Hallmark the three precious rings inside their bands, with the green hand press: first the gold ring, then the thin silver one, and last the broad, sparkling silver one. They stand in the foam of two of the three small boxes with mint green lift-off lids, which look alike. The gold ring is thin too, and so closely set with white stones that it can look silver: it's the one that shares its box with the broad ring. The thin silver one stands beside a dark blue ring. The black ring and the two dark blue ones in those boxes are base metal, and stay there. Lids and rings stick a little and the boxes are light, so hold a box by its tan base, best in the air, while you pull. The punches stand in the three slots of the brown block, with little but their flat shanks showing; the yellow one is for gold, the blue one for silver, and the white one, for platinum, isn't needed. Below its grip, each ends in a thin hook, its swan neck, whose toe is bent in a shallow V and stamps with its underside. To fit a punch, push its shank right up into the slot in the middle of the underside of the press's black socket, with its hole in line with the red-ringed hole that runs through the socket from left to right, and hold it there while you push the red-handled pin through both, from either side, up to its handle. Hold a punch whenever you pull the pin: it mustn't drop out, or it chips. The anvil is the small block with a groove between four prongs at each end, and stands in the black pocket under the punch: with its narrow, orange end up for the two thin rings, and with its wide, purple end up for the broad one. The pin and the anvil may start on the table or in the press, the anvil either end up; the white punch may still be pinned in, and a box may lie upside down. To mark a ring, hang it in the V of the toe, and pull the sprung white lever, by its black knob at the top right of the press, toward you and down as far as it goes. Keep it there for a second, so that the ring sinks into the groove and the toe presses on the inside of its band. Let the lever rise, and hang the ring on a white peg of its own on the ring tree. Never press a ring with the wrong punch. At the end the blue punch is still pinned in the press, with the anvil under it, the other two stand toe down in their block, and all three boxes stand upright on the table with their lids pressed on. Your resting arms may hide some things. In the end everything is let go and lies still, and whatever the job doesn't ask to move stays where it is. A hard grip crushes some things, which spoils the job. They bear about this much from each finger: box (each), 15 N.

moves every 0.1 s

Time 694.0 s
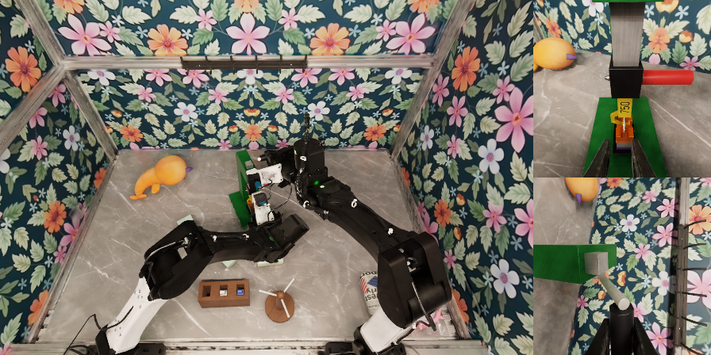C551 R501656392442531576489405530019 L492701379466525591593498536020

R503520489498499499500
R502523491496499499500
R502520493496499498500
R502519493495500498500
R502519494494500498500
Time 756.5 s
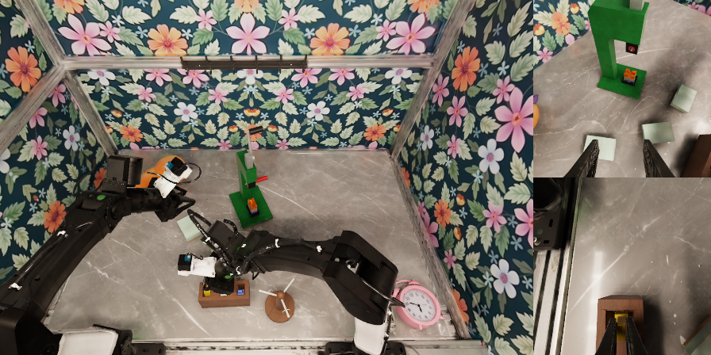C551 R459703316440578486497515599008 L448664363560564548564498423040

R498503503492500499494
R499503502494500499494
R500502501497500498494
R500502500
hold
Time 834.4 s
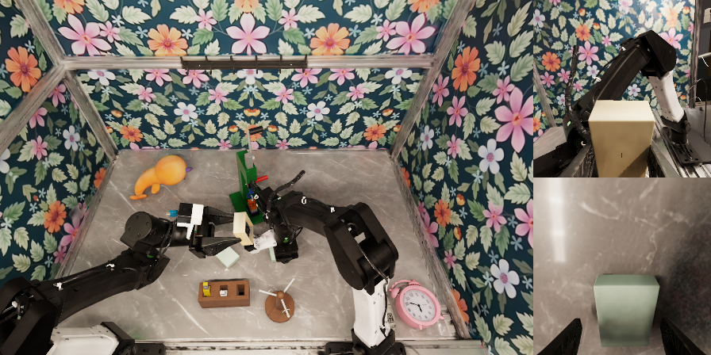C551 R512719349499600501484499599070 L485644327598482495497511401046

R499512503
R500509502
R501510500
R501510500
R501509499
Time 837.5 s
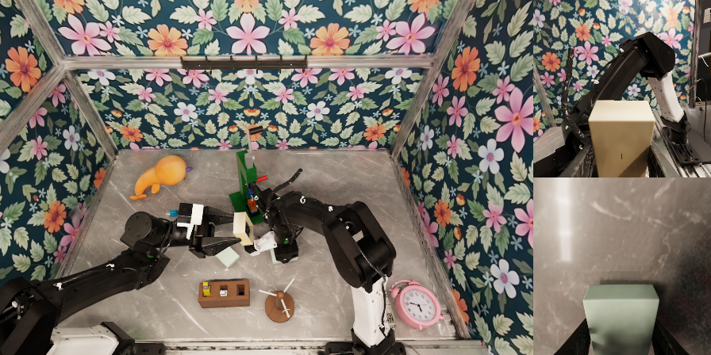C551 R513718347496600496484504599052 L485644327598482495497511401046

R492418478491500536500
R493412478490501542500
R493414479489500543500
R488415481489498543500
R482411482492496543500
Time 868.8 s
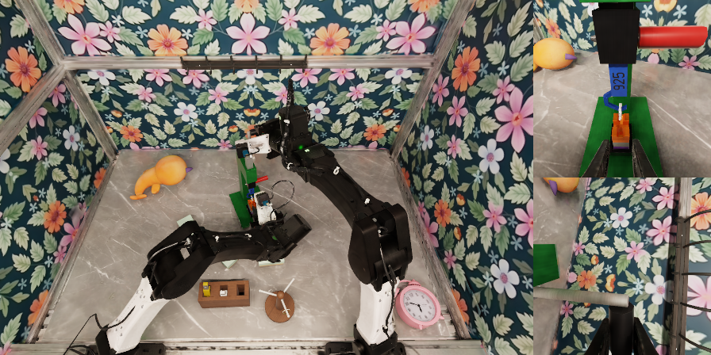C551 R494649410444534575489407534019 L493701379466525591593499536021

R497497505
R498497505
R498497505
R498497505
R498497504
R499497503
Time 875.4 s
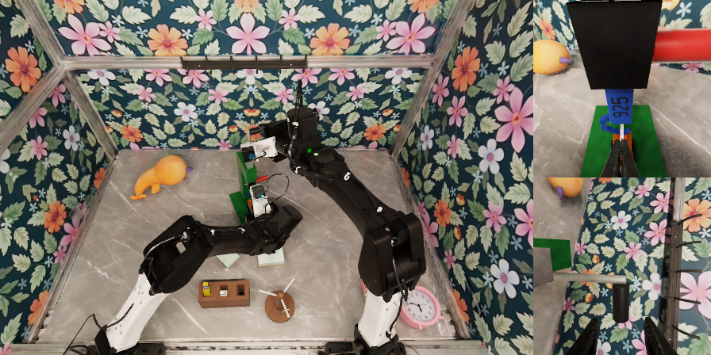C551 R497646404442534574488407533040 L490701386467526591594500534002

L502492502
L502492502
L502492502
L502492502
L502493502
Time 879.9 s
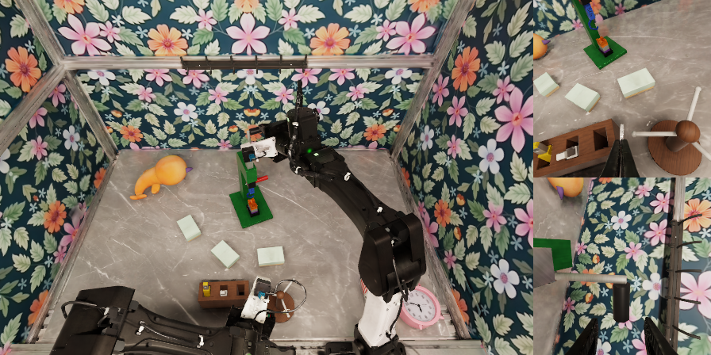C551 R497646404442534574488407533040 L493691308511548587596519478002

L489510508500499506500
L490508504500500506500
L490508502501500507500
L489508502501500507500
L488508502501500507500
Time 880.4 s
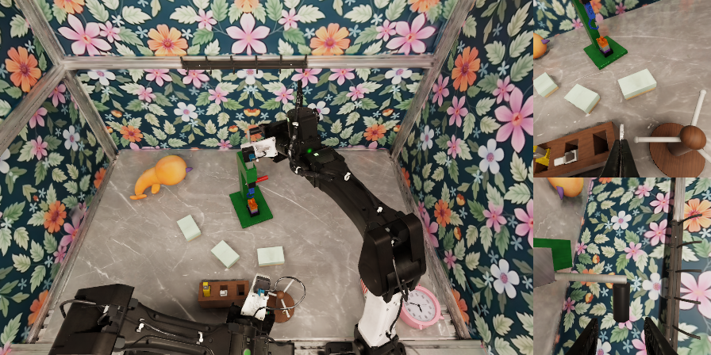C551 R497646404442534574488407533040 L493692310510548587596519478002

L490507502501499507500
L493505502501499505500
L496503502500499503500
L498503502
L499503501
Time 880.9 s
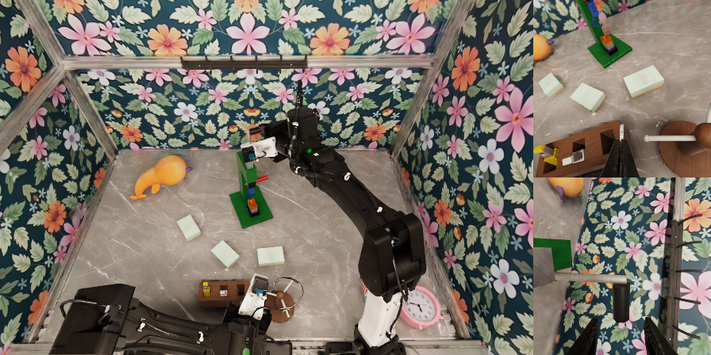C551 R497646404442534574488407533040 L491693311508548587595523479002

L500503500
L500502500
L500502500
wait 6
L503502499
L506503498
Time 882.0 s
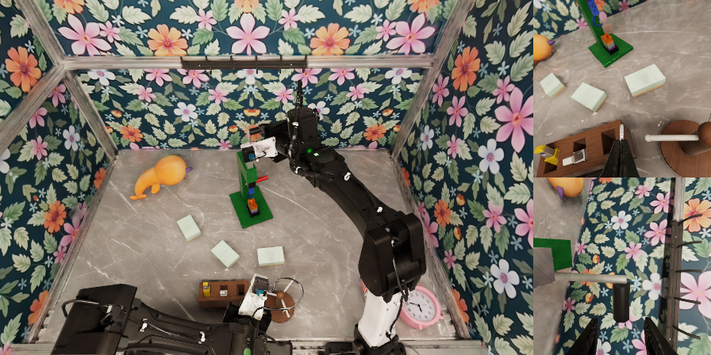C551 R497646404442534574488407533040 L490694311507548588595525479002

L508504497
L510502496
L512499496500500497500
L511498495500500497500
L509498496
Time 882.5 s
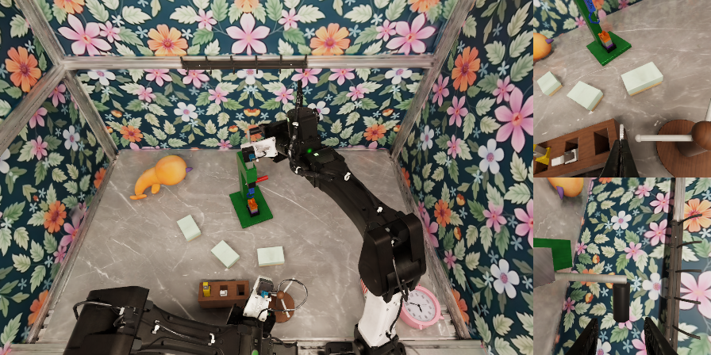C551 R497646404442534574488407533040 L492696311506548588595525480002

L506497496
L504497497
L504496497
L504496497
L504496497
L504497498
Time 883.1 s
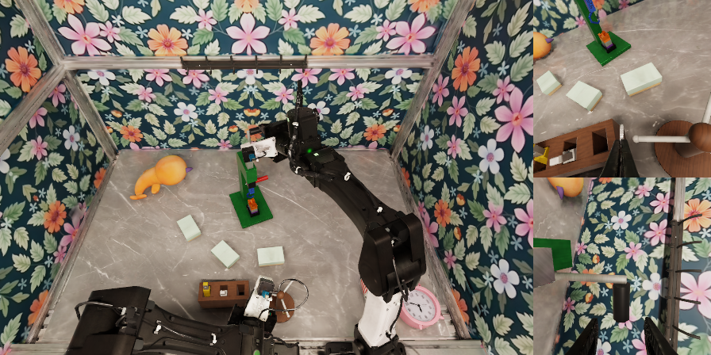C551 R497646404442534574488407533040 L493696311506548588595525481002

L503498498
L502499498
L501499498
hold
hold
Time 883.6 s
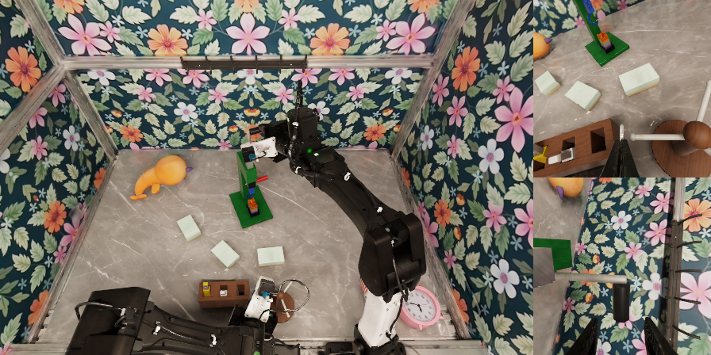C551 R497646404442534574488407533040 L494695310506548588595524480002

hold
L502500500
L504501499
L506502499
L506503499
L503503499
L501502499
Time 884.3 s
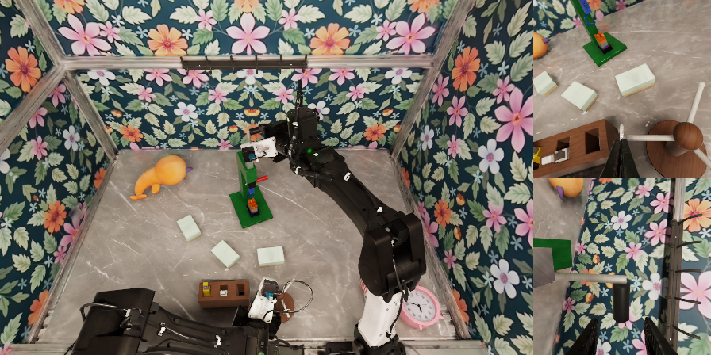C551 R497646404442534574488407533040 L496696310507548588595523480002

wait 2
L503502500
L506503499
L508503499
L508503498
L508503498
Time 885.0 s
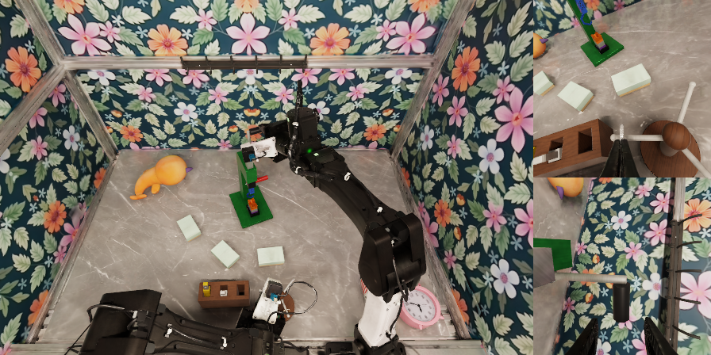C551 R497646404442534574488407533040 L498696309507548588595523480002

L508503498
L505503499
L502502500
hold
hold
hold
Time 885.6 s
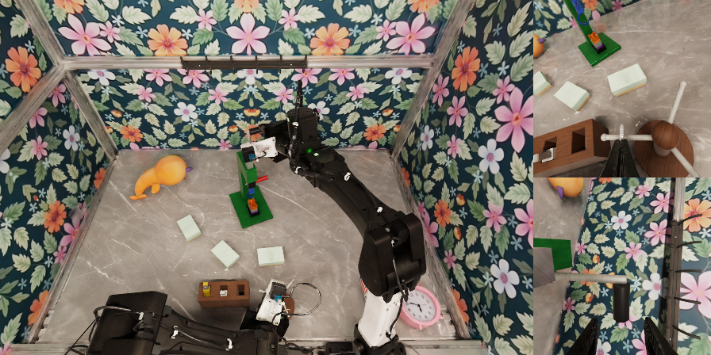C551 R497646404442534574488407533040 L500697309507548588595523480002

L500501500500500500514
L500501500499500500511
L500501500500500500507
hold
hold
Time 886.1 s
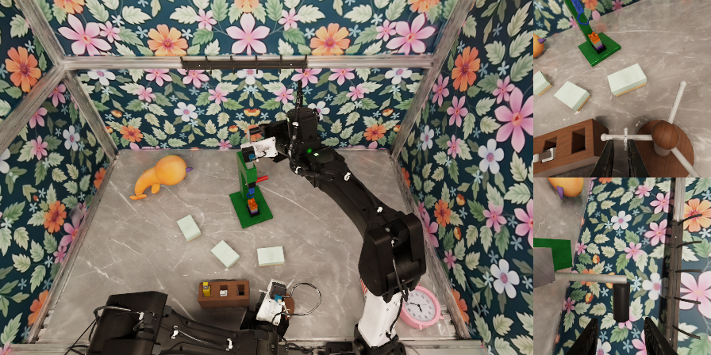C551 R497646404442534574488407533040 L500697309507548588595524480013

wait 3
L500498495
L499495490
L498491484
L496489481
L495487487500498501500
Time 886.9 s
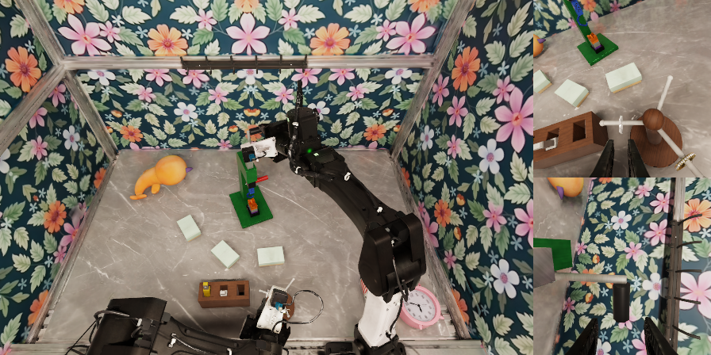C551 R497646404442534574488407533040 L501695304508548588595522479013

L493486493500497502500
L494483506500496500500
L495481515501496499500
L496479533501492495500
L498474549502489492500
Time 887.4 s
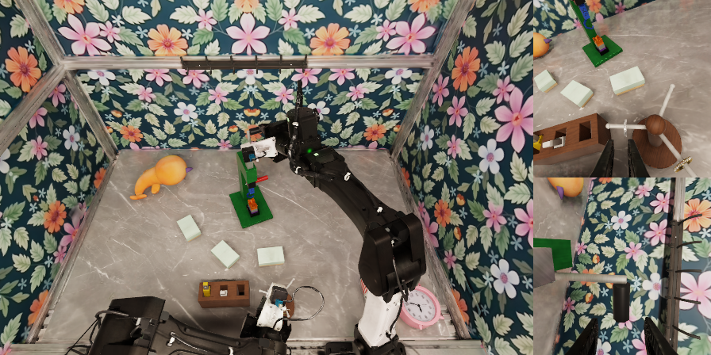C551 R497646404442534574488407533040 L501691307504548588596521484013

L499475565504486489500
L501478569505487487500
L502484570508488488500
L502489569509489489500
L501495569511489491500
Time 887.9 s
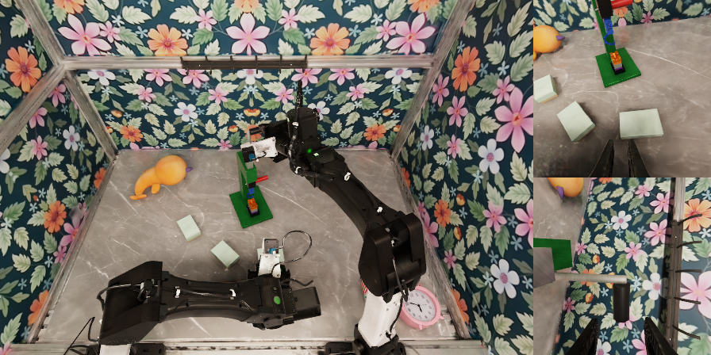C551 R497646404442534574488407533040 L499689334491545589599509505013

L500503569512489493500
L499512569513489495500
L498514568513490496500
L497513567515490495500
L495512566517490495500
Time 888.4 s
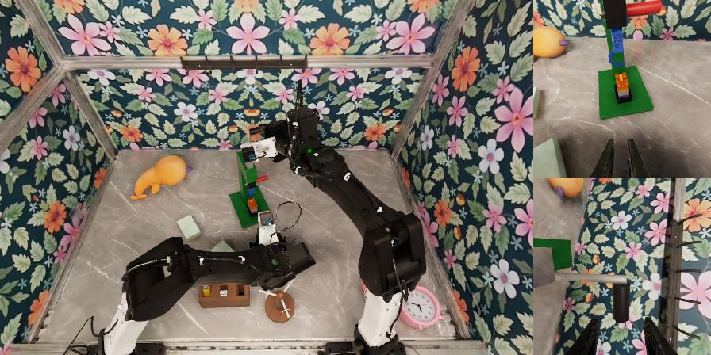C551 R497646404442534574488407533040 L496699359480537591598504521013

L493516562517489497500
L491519558517489498500
L491517547514490499500
L492512538512491499500
L496498524510494498500
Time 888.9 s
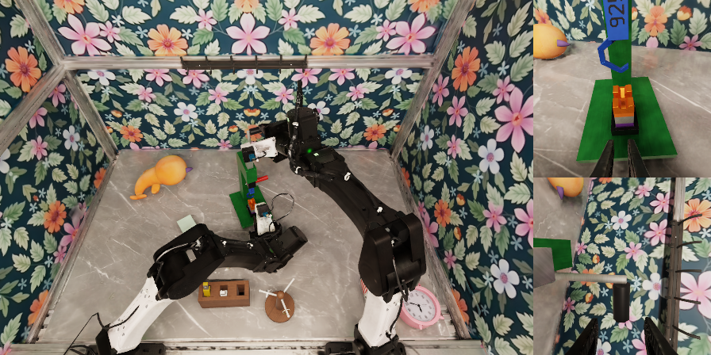C551 R497646404442534574488407533040 L493712376469526591595503531013

L499490514508496497500
L499486508506497498500
L498488506505497498500
L498489505505498499500
L497491505504498499500
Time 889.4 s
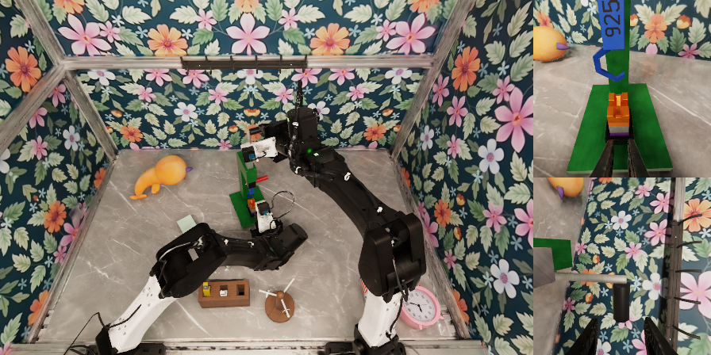C551 R497646404442534574488407533040 L493711379468522592595499533013

L496493504503498499500
L496496503
L496497502
L498498500
hold
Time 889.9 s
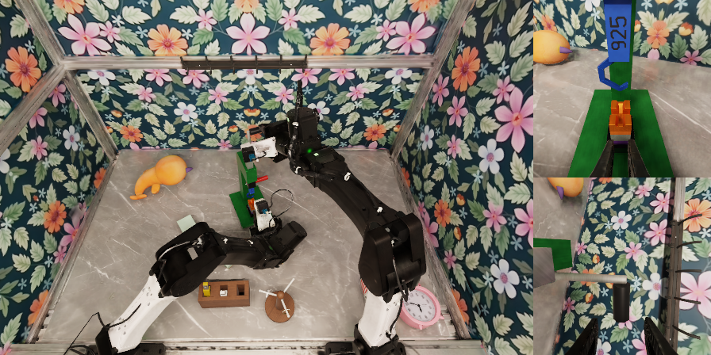C551 R497646404442534574488407533040 L492710380467521592594498534013

hold
hold
L500499499500500500533
L500499499500500500533
L500499499500500500519
hold
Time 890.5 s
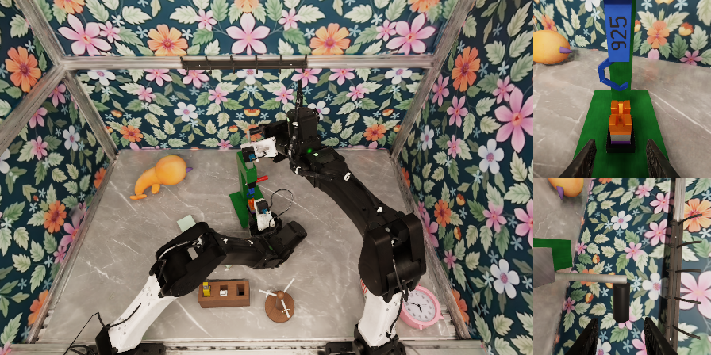C551 R497646404442534574488407533040 L492710380467521592594498534046

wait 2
L497501508
L493502517
L490504523
L489507526
L495510518
L502512510498503500500
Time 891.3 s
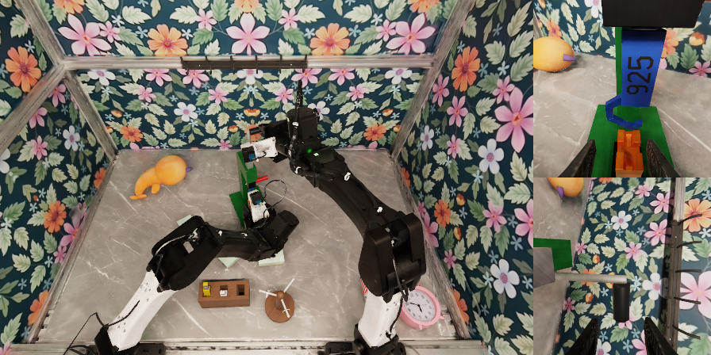C551 R497646404442534574488407533040 L487707387463518591592497538046

L507515503497503501500
L507516501497503501500
L507516501497503501500
L507515501497503501500
L507513502498503500500
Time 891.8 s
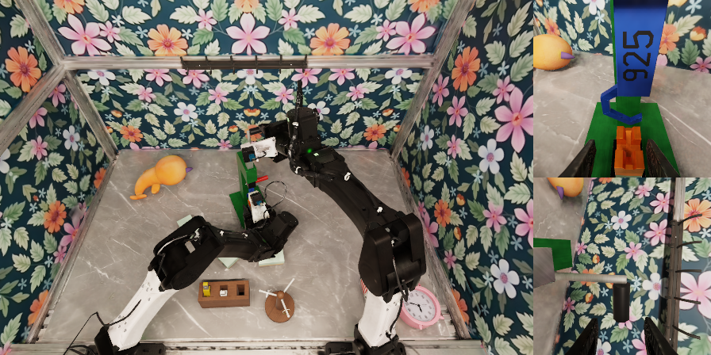C551 R497646404442534574488407533040 L488710387464520591593499537046

L506506502
L505499502
L503496502
L501497501
hold
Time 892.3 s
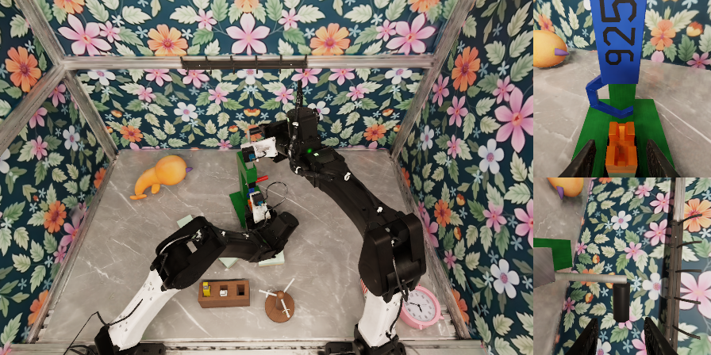C551 R497646404442534574488407533040 L489711388466520592594498535046

hold
L499499500500500500493
L499499500500500501493
L499500499500500501486
L500500499500500500486
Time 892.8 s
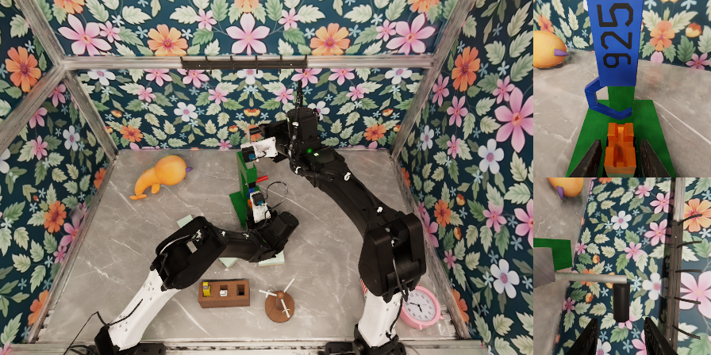C551 R497646404442534574488407533040 L489711388466520592594498535032

L499500499500500500486
L499500499500500500486
L499500499500500500486
L499500499500500500488
L499500499499500500493
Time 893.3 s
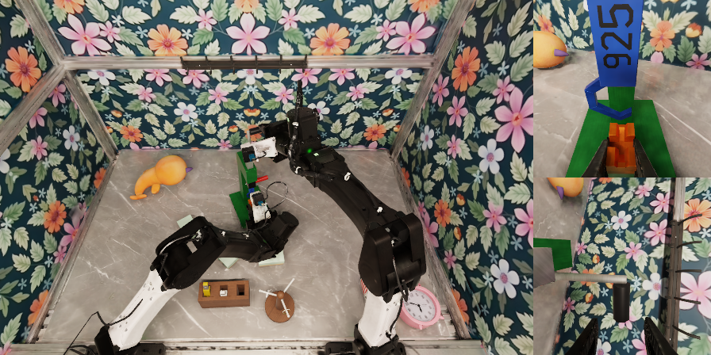C551 R497646404442534574488407533040 L489711388466520592594498535022

L499500499500500500493
L499500499499500500493
L499500499
hold
hold
L499495500
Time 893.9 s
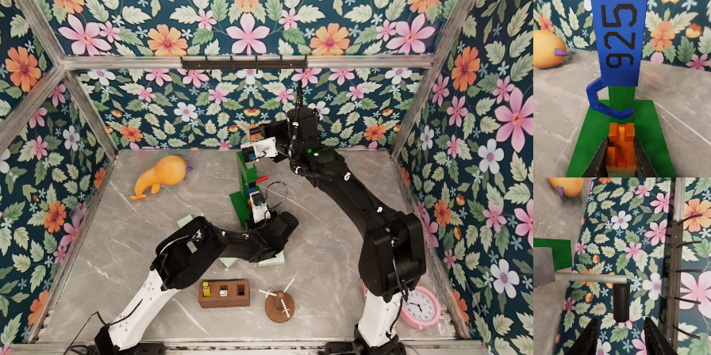C551 R497646404442534574488407533040 L489711388466520592593497535022

L499490500
L499485500
L500481500
L500481500
L499482500
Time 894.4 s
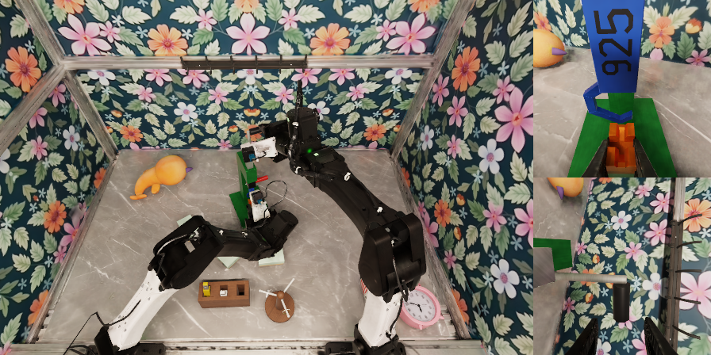C551 R497646404442534574488407533040 L489711388467523592594499534022

L498482500503498500490
L498482500503498500490
L498482500503498500490
L498482500503498500490
L498483500503498500490
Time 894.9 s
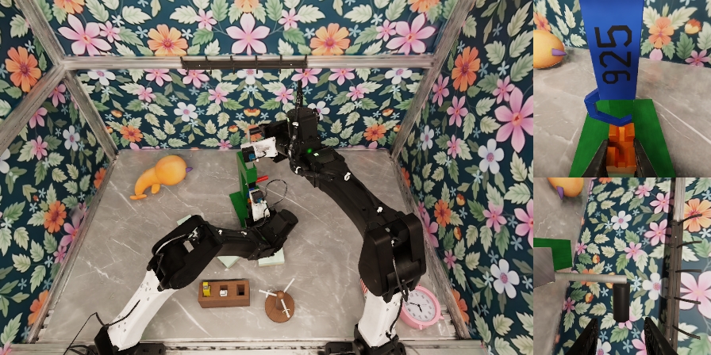C551 R497646404442534574488407533040 L489709388467523592594499534022

L498485500504497500490
L499492500503498501490
hold
L502502500
L503503501
